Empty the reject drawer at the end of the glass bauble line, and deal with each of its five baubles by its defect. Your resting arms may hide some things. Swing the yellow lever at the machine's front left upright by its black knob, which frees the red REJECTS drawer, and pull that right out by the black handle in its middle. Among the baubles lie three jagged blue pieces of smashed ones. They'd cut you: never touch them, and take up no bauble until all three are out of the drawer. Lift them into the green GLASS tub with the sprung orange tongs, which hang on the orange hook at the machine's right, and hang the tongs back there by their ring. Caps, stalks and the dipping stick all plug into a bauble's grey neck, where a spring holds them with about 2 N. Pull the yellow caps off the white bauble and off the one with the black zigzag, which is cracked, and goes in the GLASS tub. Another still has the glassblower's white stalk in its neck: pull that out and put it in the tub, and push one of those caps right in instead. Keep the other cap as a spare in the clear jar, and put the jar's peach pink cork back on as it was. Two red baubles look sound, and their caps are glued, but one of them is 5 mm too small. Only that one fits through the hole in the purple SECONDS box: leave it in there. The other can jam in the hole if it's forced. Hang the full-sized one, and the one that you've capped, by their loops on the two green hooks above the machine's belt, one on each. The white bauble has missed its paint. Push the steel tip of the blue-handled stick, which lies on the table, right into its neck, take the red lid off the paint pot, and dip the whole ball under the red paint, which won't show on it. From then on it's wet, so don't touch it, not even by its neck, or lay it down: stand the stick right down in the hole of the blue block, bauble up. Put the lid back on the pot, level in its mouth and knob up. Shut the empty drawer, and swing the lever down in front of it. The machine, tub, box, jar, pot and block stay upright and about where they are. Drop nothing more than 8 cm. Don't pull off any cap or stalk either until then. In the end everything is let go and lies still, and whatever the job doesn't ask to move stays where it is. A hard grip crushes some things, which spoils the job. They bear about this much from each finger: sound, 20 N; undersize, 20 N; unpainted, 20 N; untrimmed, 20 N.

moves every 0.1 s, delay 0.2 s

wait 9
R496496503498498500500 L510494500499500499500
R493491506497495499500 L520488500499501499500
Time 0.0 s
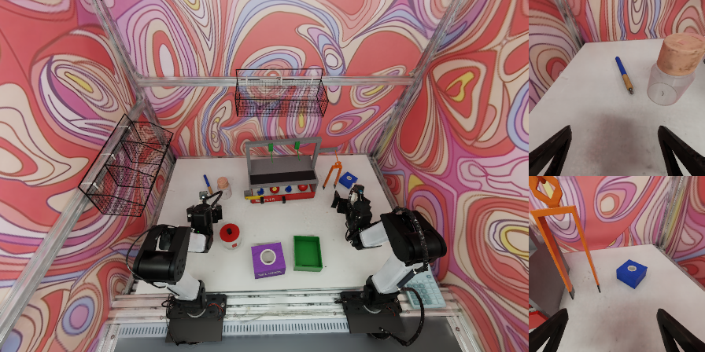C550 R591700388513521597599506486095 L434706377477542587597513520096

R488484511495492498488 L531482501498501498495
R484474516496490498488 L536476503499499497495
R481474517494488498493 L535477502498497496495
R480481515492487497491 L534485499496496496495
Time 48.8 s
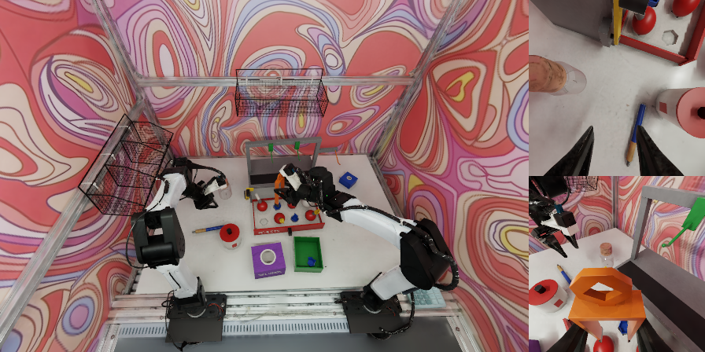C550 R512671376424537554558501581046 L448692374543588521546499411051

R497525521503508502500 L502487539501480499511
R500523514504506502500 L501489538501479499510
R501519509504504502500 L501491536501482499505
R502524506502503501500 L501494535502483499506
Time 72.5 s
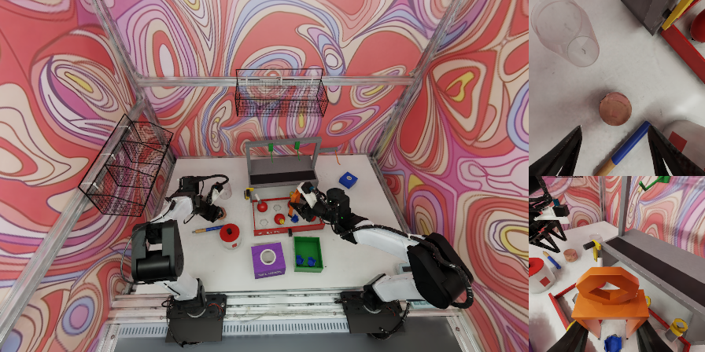C550 R529684368429534561564497576046 L447706371530587539582497442073

R502504501
R501502500
hold
hold
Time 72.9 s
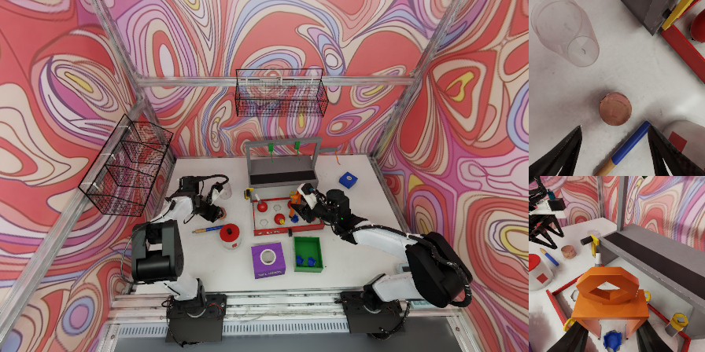C550 R530686368430535562565497576046 L447706371530587539582497442073

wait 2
R502502497
R504505494
R504510493
R503510495
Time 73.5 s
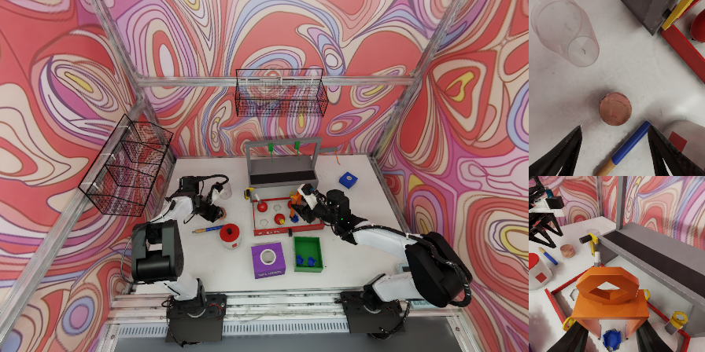C550 R530688368430537562566497575046 L447706371530587539582497442073

R501502499503499502500
R499502502503499502500
R499504502
R498507500
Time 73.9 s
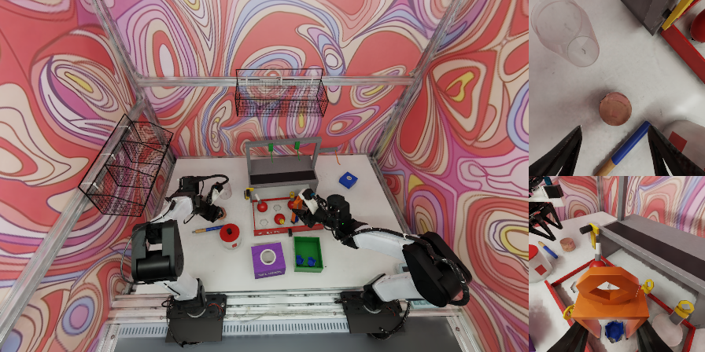C550 R532692366431537562566497575046 L447706371530587539582497442073

R498505500
R498503500
R498503500
R498505500
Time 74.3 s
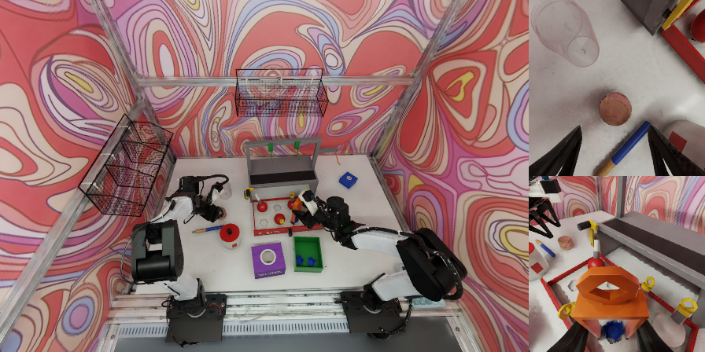C550 R532694366431536562566497575046 L447706371530587539582497442073

R498507499
R499507499
R499506497
R500506497
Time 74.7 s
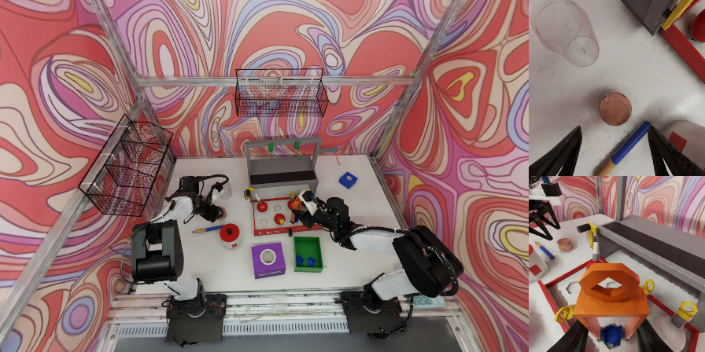C550 R531694367430533563566496575046 L447706371530587539582497442073

R500507497
R500507497
R500506497
R500506497
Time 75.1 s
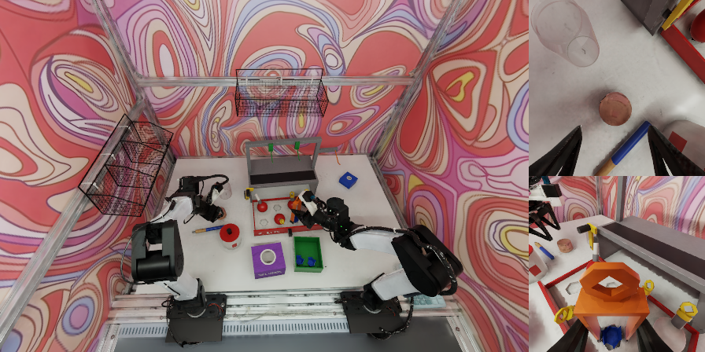C550 R531694367430533563566496575046 L447706371530587539582497442073

R500506497
R500506497
R500506497
R500506497
R500506497
R500505498
R500504498
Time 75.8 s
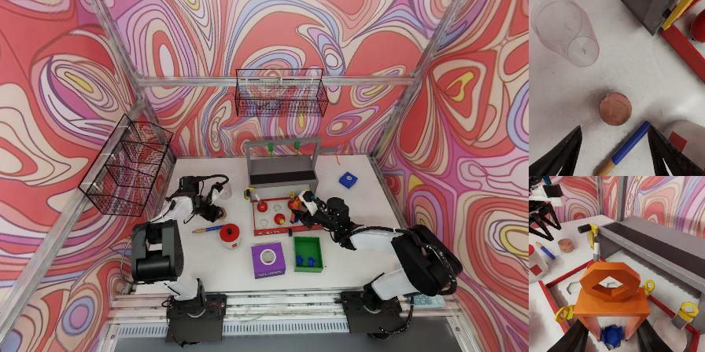C550 R531695367429533563565497576045 L447706371530587539582497442073

R500504498
R500503499
R500503499
R501503499
R501503500
R501503500
R500502500
R500502500
R501502500
R501502500
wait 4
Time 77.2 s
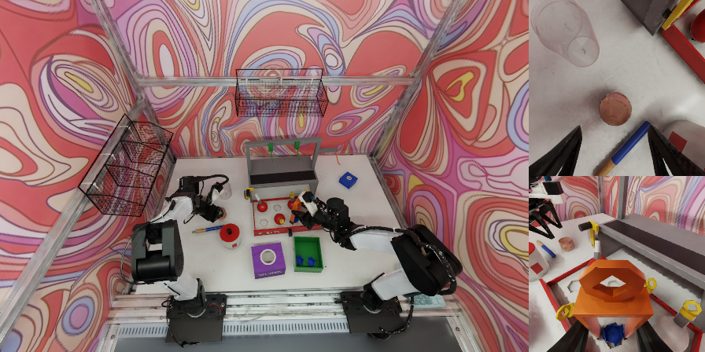C550 R531695366429534562565497576045 L447706371530587539582497442073

hold
hold
R501500501500501500482
R501500501500501500482
R501500501500501500486
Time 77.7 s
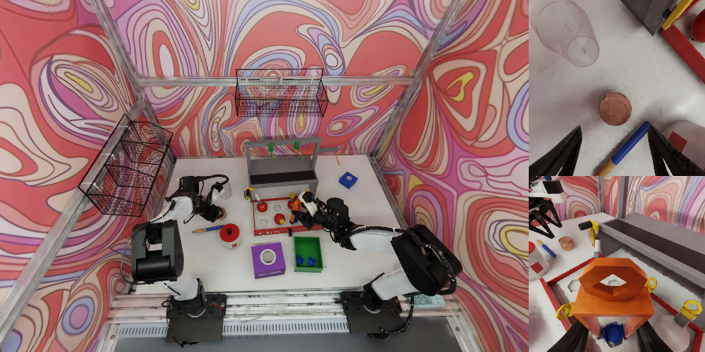C550 R531696366429534561565497576044 L447706371530587539582497442073

R501500501500501500486
R501500501500501500486
R501491501
R501482501
R501468501
R500455502
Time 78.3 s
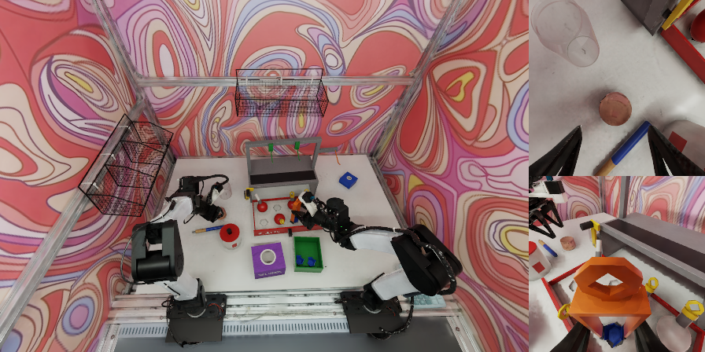C550 R531696366429535561565498576042 L447706371530587539582497442073

R498446502
R497437504505500502490
R498440498507500504490
R499444494509499505490
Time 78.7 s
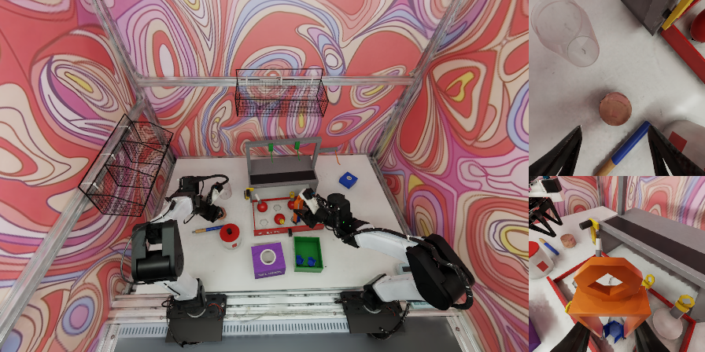C550 R533690365432543560566500575042 L447706371530587539582497442073

R499451490510499506490
R497455491510498506490
R494458496511498507490
R494460497511498507490
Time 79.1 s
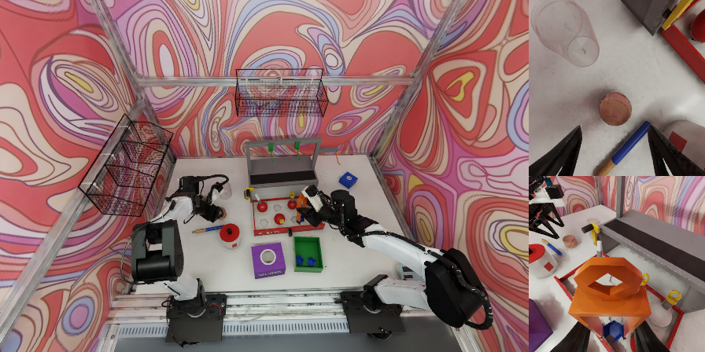C550 R535685361434545560567500574042 L447706371530587539582497442073

R494462497511498507490
R495461495511498508490
R496461494511498508490
R495462494511498508490
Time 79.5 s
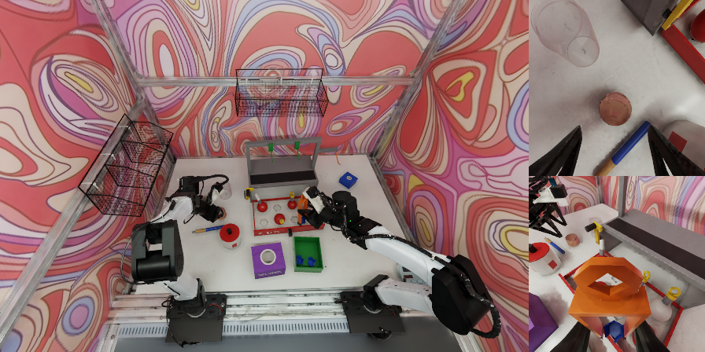C550 R536684359434546559567500575042 L447706371530587539582497442073

R494463496511498508490
R493464499511498508490
R493464502511499508490
R493464503511499508490
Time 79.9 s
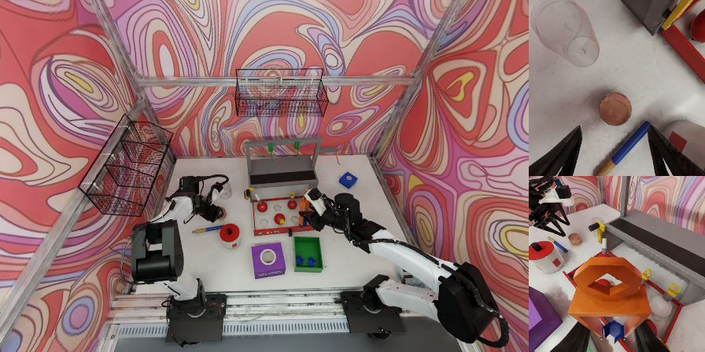C550 R536683357434546559566500575042 L447706371530587539582497442073

R492463503511499509490
R492463503511498509490
R493465504511498508490
R494471505509499507490
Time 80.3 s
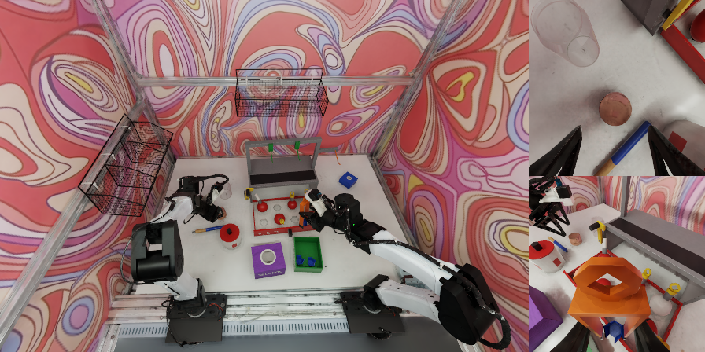C550 R536683356434545560566499575042 L447706371530587539582497442073

R494478504507499506490
R495484503504499504490
R496488502503499503490
R498492501
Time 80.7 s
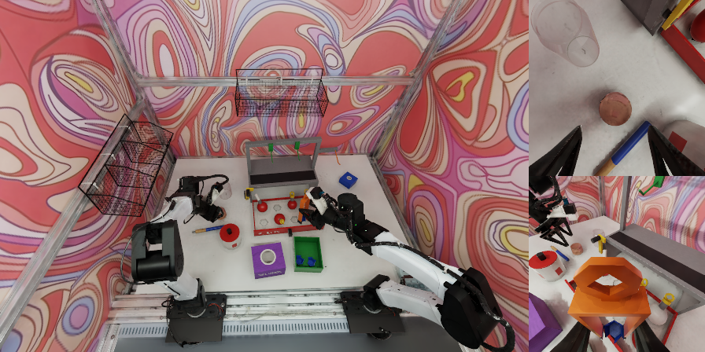C550 R535677357432538562566497575042 L447706371530587539582497442073

R499495500
R499498500
hold
hold
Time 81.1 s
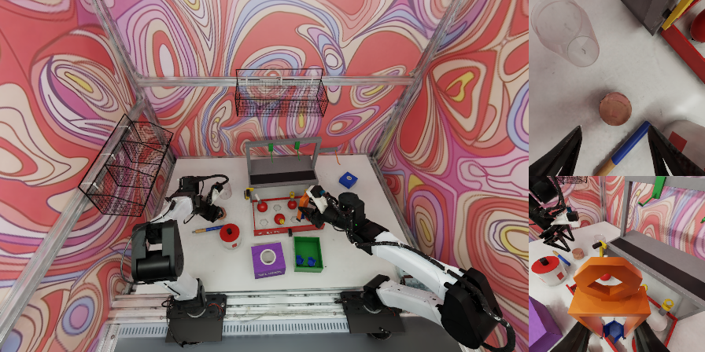C550 R535675358430535563566497575042 L447706371530587539582497442073

hold
R501502500
R501502500
R501502500
R501502500
R501502500
R501502500
R500505491499496499490
R500507482500493499490
R500511468500487499490
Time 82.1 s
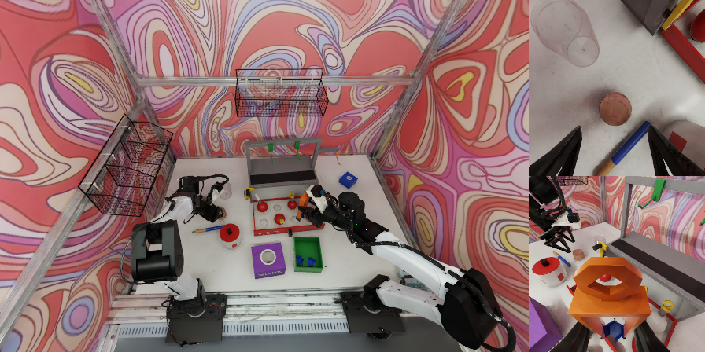C550 R534674357430535562565497576042 L447706371530587539582497442073

R500517457500483498490
R500523459499484496490
R500527458498483495490
R499530456498482495490
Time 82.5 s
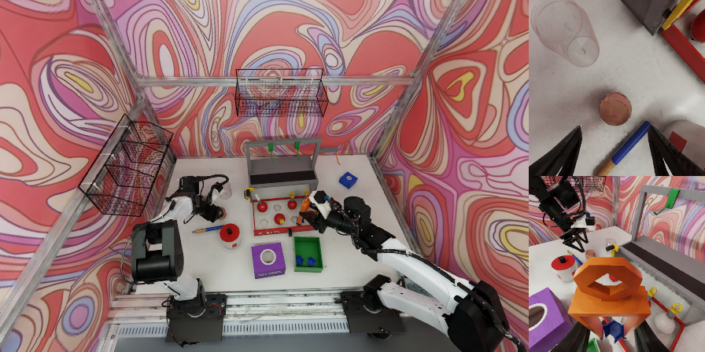C550 R534673349423531555557496582042 L447706371530587539582497442073

R499531459498483495490
R499536466498486496490
R499541473498489496490
R499545482498492496490
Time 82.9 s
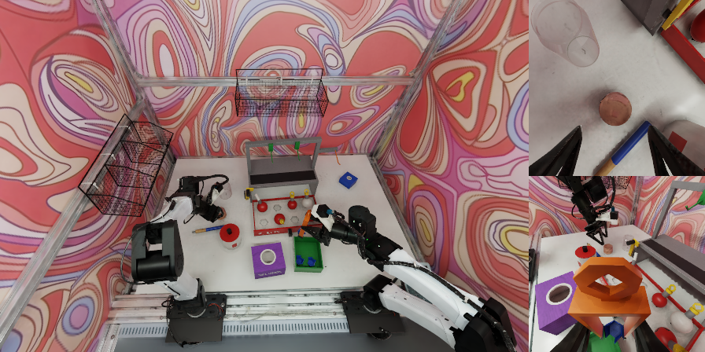C550 R534677337415532542543495590042 L447706371530587539582497442073

R499539489500494498490
R498533495502496499490
R499531497502498500490
R499529498503498500490
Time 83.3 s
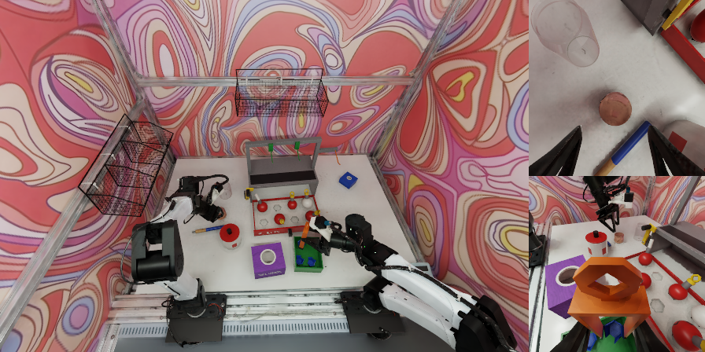C550 R534688333414536537538497592042 L447706371530587539582497442073

R499527498503498500490
R499518498503498500490
R500509498503498501490
R501508496
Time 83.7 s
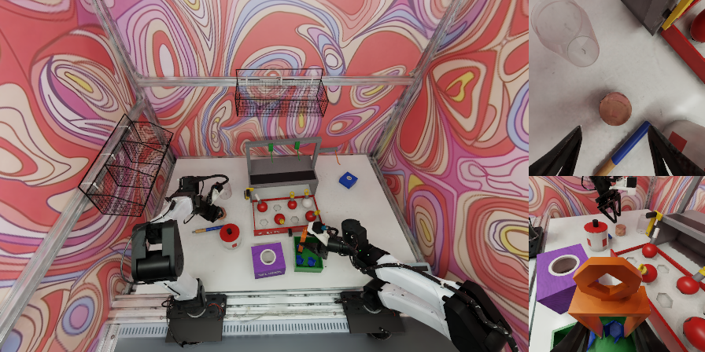C550 R534697333414536536537497593042 L447706371530587539582497442073

R502509495
R503512495500499498514
R503513495
R502511496
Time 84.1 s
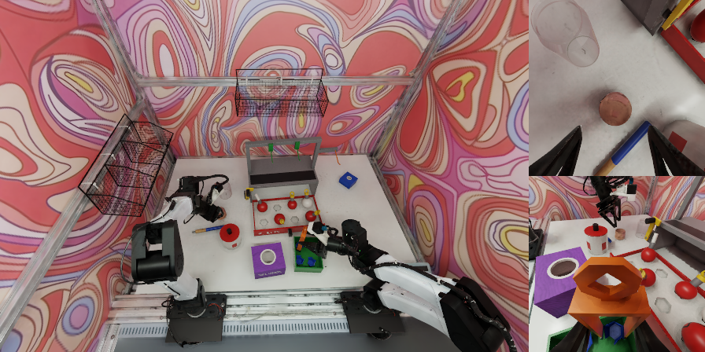C550 R533696334413534536537495593043 L447706371530587539582497442073

R501506498499500499490
R501504498499500499490
R501503499499500499494
R501503499
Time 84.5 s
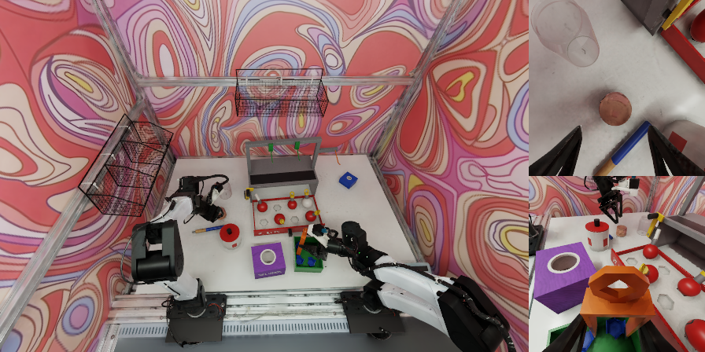C550 R534698333413535536536495593046 L447706371530587539582497442073

R501503499
R501503499
R501503499
R501502499
R501493499
R501484499
R500468500
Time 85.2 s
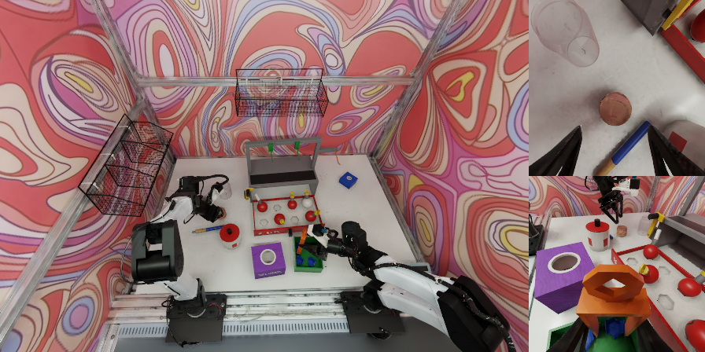C550 R534698333413535536536495593046 L447706371530587539582497442073

R498453504
R485449510
R474457513
R476475512
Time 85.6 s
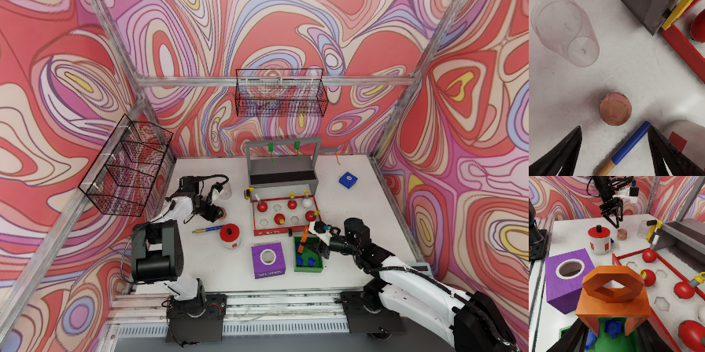C550 R533687332413534535535494593046 L447706371530587539582497442073

R484486513498504500500
R492488512500505501500
R491481512502504503500
R489479513502503504500
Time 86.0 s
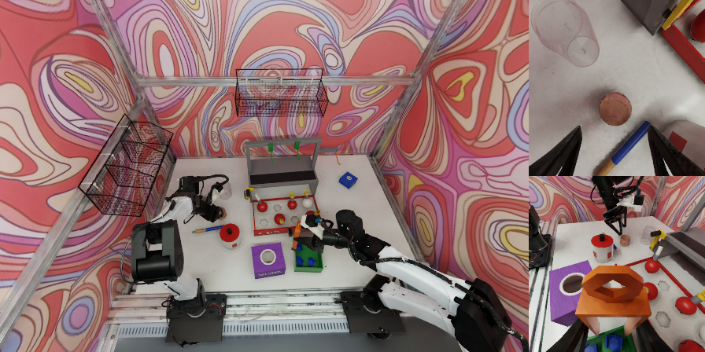C550 R527685333414539532533495594046 L447706371530587539582497442073

R490478512503503504500
R492478510503503505500
R494478509504503505500
R495478510504503505500
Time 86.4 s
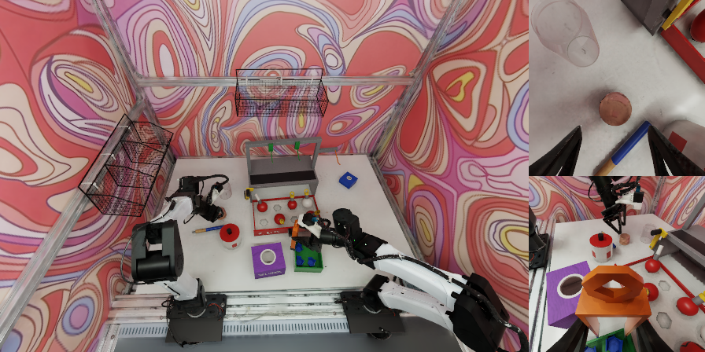C550 R526685334414540532534496594046 L447706371530587539582497442073

R495478510504503505500
R494478509504503505500
R495481508503502505500
R497488505502501503500
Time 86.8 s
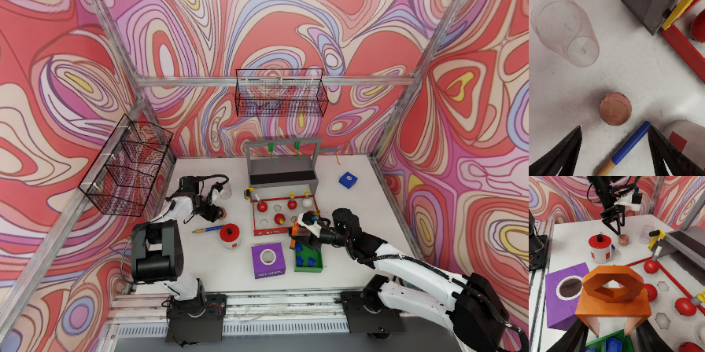C550 R525683335414539534535495593046 L447706371530587539582497442073

R499496503
hold
hold
hold
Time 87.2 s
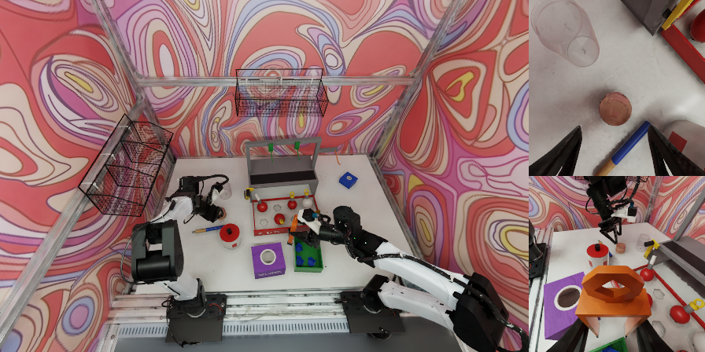C550 R524680336413535535536495593046 L447706371530587539582497442073

hold
R505490505500503500500 L507493495501499499500
R510481509500505500500 L515485489502497498500
R519464517500510500485 L532473483504494495500
R527455523499514499485 L547464480505491493500
R530462524498516499491 L551470486504489493495
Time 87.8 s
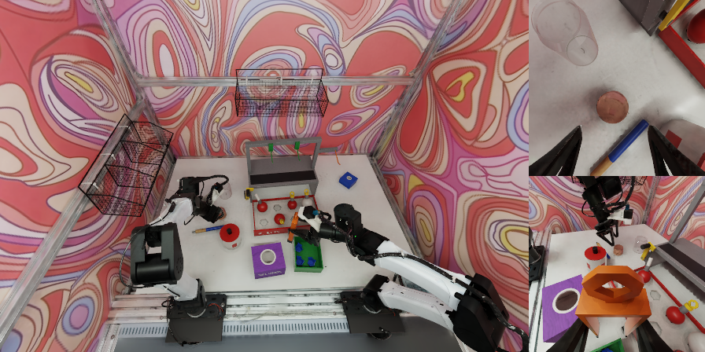C550 R526674340415534540540494591040 L450703369530586541583498444073

R531476521496516497495 L546480492502487493495
R531492519493516496500 L539490498500486493495
R523501512493511496500 L525496502500487495495
R523501514494512497506 L526494507503488495495
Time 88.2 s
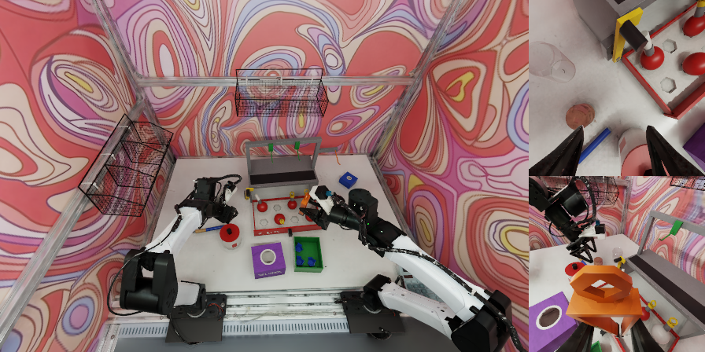C550 R533659348421530553553492584035 L466694364534582546584495447069

R524503517495513498500 L531493511504488495495
R528502522496515498500 L540492512505489494495
R522503517497512499500 L530494511504490495495
R522505518497512499500 L529493515505489495495
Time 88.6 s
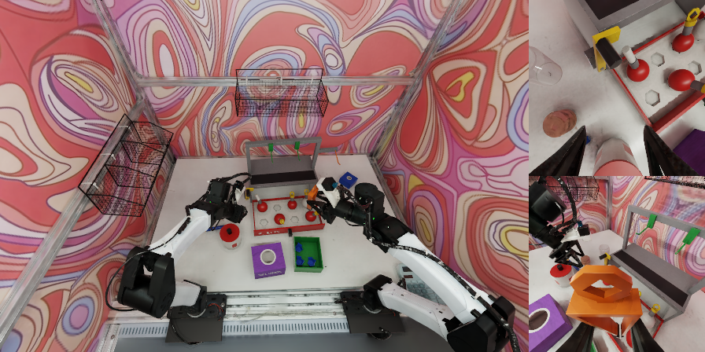C550 R541657355430533563565494575035 L479693364535580549588490453061

R523507519497513499500 L533490517506488495495
R528507525498515499500 L543488519507489494495
R521504519499512499500 L535487518507491495495
R521501520500512500500 L532487521507489494495
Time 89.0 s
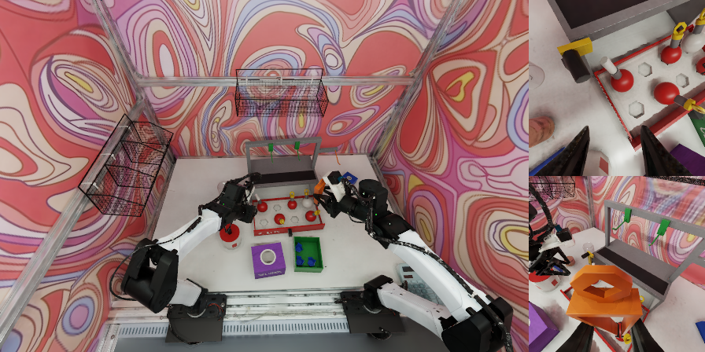C550 R547658360438535570573495568035 L487694364534579551590488458056

R522499521501513500500 L534488522507488494495
R528499526501516500500 L543489523507489494495
R522499520501512500500 L535490519507491494495
R522501521501513500500 L532492521507491494495
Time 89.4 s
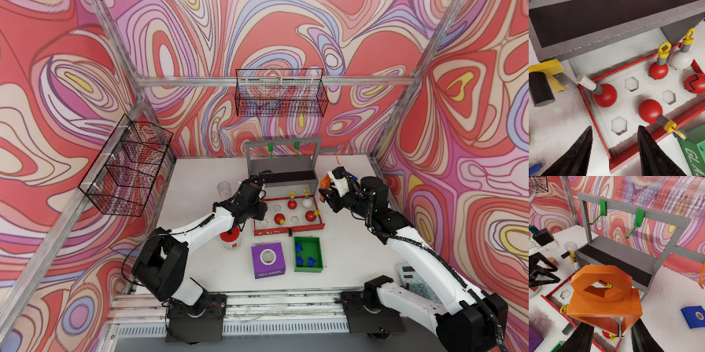C550 R554660367448537577582495558035 L498694367533576555592486464049

R524502522502514501500 L533494524507490494495
R528504526502516501500 L542496528507490494495
R522503521502513500500 L535496522507492495500
R522510520501513500500 L532498523506492495500
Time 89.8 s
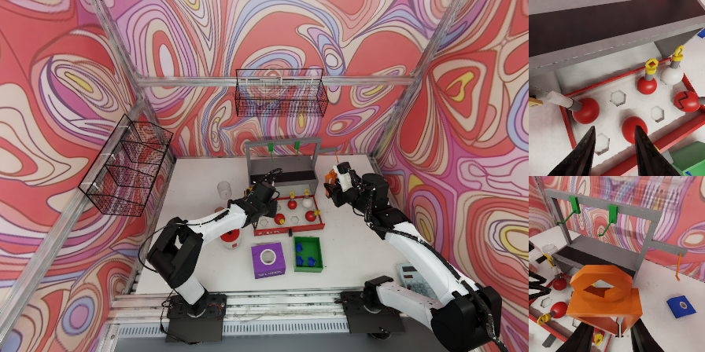C550 R562662375461537584590495544035 L510695372532573560594483469041

R524516521501513500500 L532499526507492495500
R529523525501516500500 L539501531507492494500
R523523518500512500500 L531501523506494496500
R520530514500511500500 L524500518505495496500
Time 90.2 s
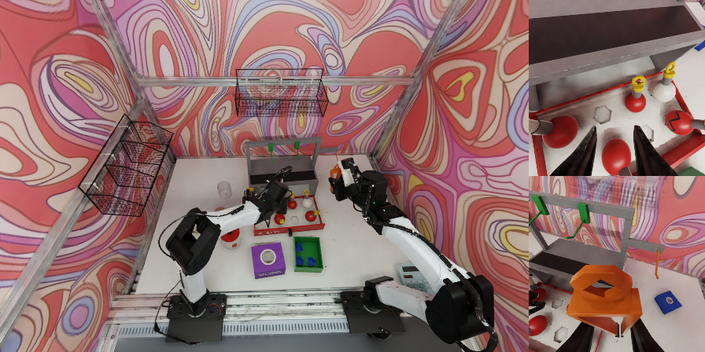C550 R567663381470536588594495534035 L519697377532571563595482473041

R519533513501511500500 L520497516505495496500
R522539516500512500500 L522497518505495496500
R518532512500509500500 L519498514505496497500
R516525512501508500500 L513498509504497498500
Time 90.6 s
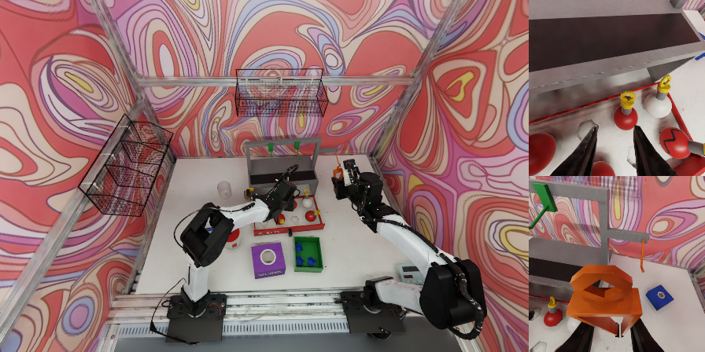C550 R573672386480537591597495523035 L525699382531569565595480476041

R513519511503507500500 L508497506504497499500
R512521512502507500500 L506495506504497499500
R512524509500507499500 L507495506503498499500
R512521507500506500500 L507496506503498499500
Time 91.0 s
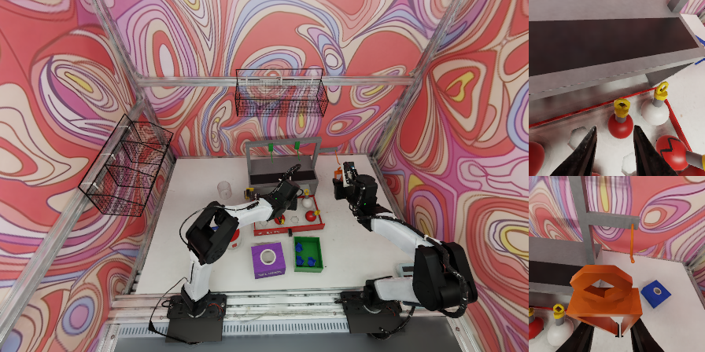C550 R576679391487536592599495516035 L527700383531568566595479477041

R509514503500505500500 L506497505503498499500
R507511503500503500500 L503499502
R505510503
R504511505
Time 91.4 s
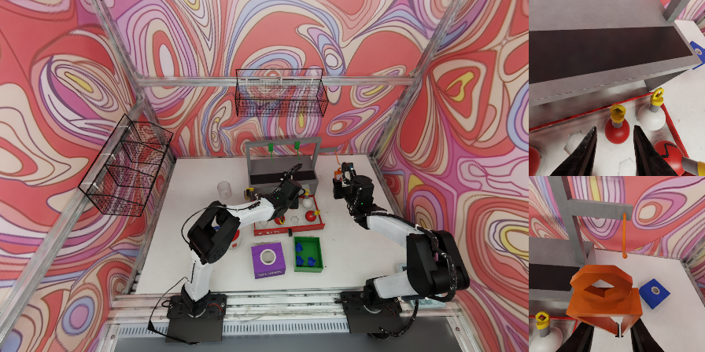C550 R578683395491536593599495512035 L529699385531566568595479478041

R503510506
R502506508
R502501509
R502498507
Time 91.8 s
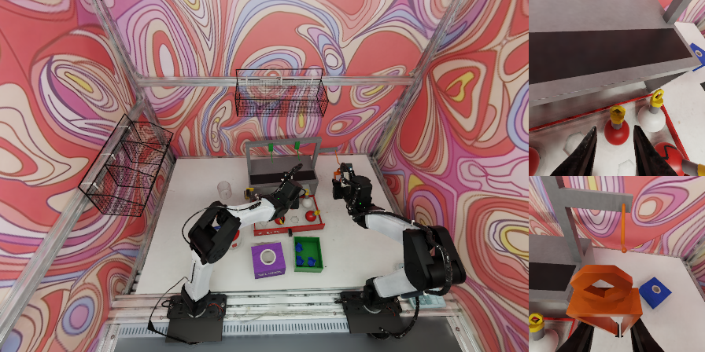C550 R579686396492537592599494511035 L529698385530566569595479479041

R503499504
R503500502
R503501501
R503501501
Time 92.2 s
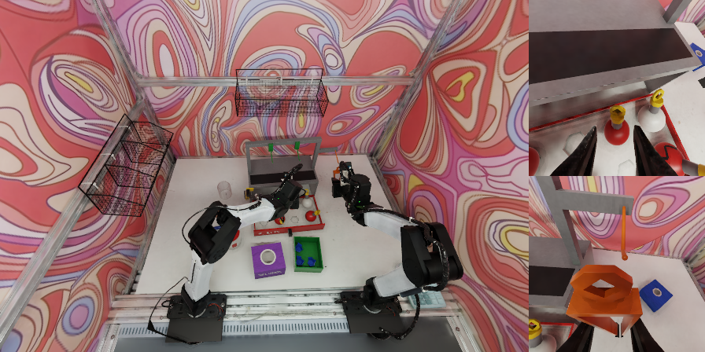C550 R578686398492536593599494511035 L529699385530566569595479479041

R502501501
R502501501
hold
hold
hold
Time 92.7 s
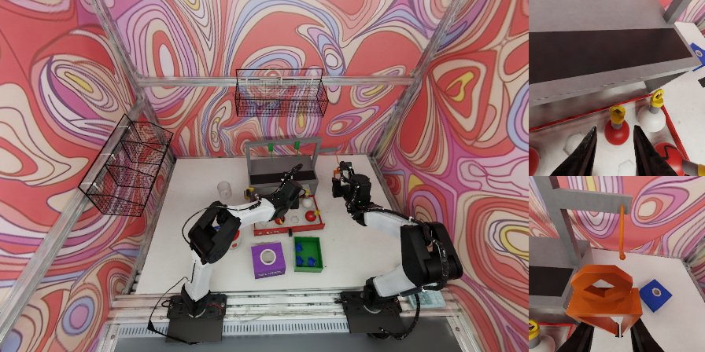C550 R579686398492537593599494511035 L529699385530566569595479479041

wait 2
R502500502 L503507503
R504499505 L506512507
R505499506 L509516511
R505498506 L509515513
R501500503 L506507510
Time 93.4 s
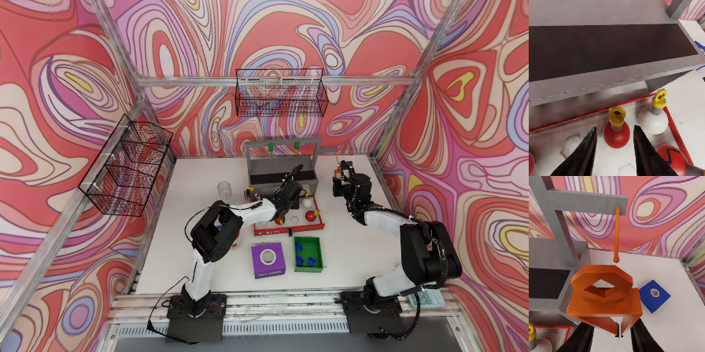C550 R581685400494536593599494509035 L531703386529567568596480479041

L505502510
R497503499 L505501510
R497503499 L505500509
R496503502 L502501506
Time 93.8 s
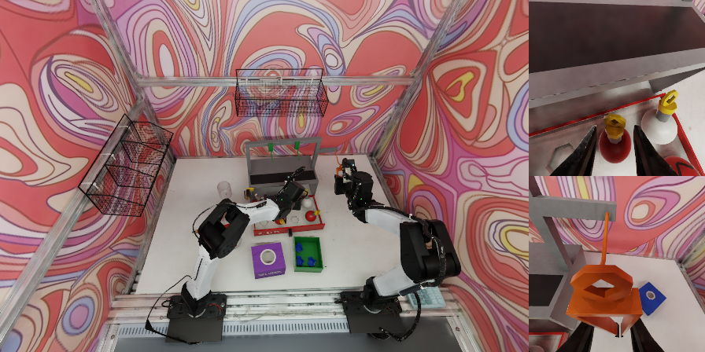C550 R582685401495535593600494508035 L533706388529567569596480479041

R496503505 L500500504
R497502505 L500498503
R497501505 L499498503
R497501506 L500498503
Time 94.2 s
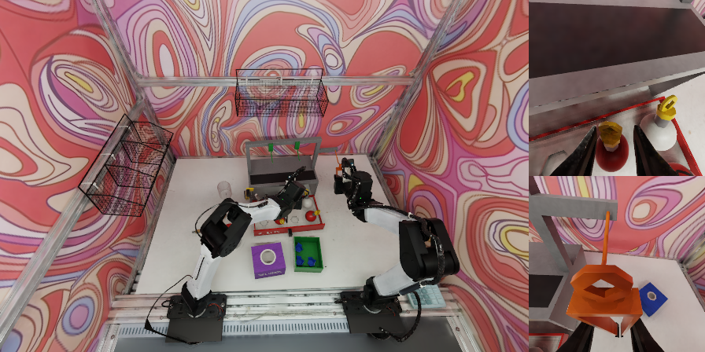C550 R582685402494536593600495508035 L534706389530566569596479479041

R497502505 L499498503
R497503505 L499499503
R497503505 L499499502
R498501504
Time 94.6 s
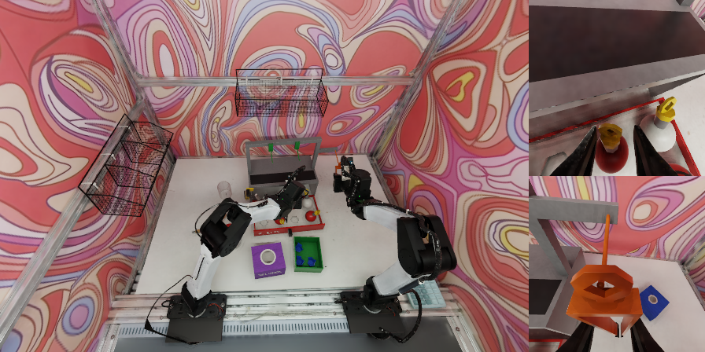C550 R581685404494536593600495508035 L533706389530566569595479479041

R498501503
R499500502
R499500501
hold
